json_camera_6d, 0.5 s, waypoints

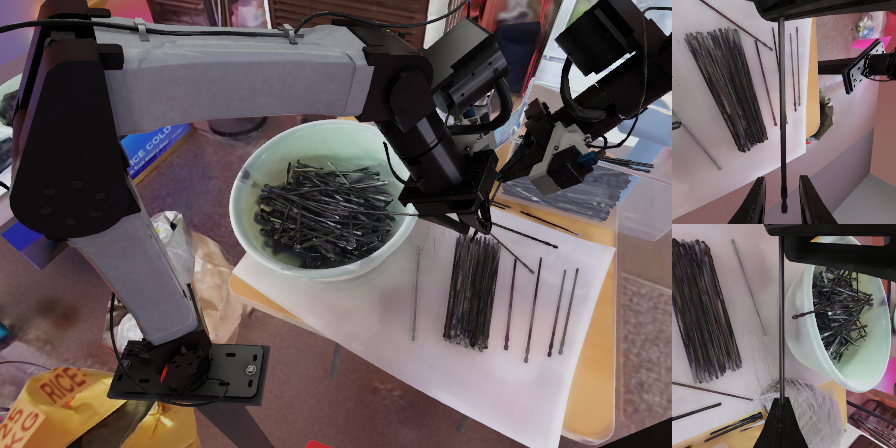R 232 -68 554, -63 53 56, -72 -68 -17, 2. L 171 2 494, 58 63 52, 68 -3 -73, 26. Camera 574, -3 -63 -78
{"right": {"position": [0.232, -0.068, 0.554], "rotation": [-0.294, 0.510, -0.808, -0.717, -0.677, -0.166], "gripper": 0.002}, "left": {"position": [0.171, 0.002, 0.494], "rotation": [0.446, -0.777, 0.444, 0.681, -0.027, -0.731], "gripper": 0.026}}

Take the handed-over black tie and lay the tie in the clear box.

{"right": {"position": [0.330, -0.114, 0.565], "rotation": [-0.716, 0.165, -0.678, -0.421, -0.877, 0.231], "gripper": 0.000}, "left": {"position": [0.147, -0.023, 0.500], "rotation": [0.718, -0.665, 0.205, 0.502, 0.291, -0.815], "gripper": 0.026}}
